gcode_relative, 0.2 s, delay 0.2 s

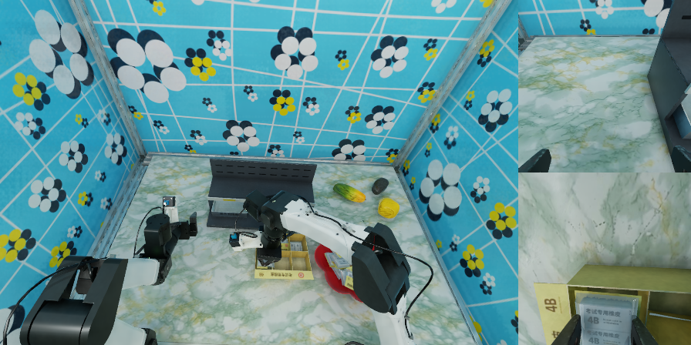R 262 17 65, -13 13 -98, 99 1 -13, 37. L 388 304 82, 92 2 -40, 3 -100 1, 93. Camera -51 45 797, 67 0 -74, 3 -100 3

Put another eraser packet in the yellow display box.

T1 G91 G1 X-0.1 Y0.1 Z-0.4 A-0.2 B0.0 C0.4 S52.0
